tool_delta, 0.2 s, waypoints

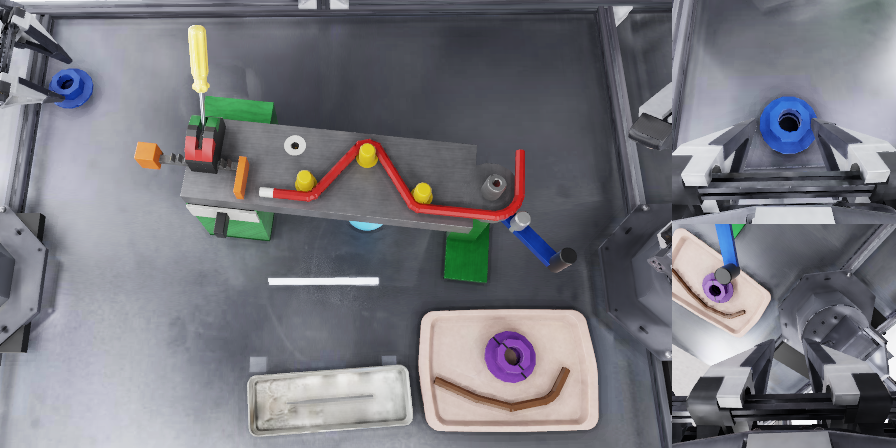R 329 554 148, 0 100 1, 76 -1 65, 28. L -403 759 448, 72 70 -2, -2 -1 -100, 57. Camera 794, -1 96 29, 100 1 0

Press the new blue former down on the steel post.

R500500500500500500501 L501504503499500500501
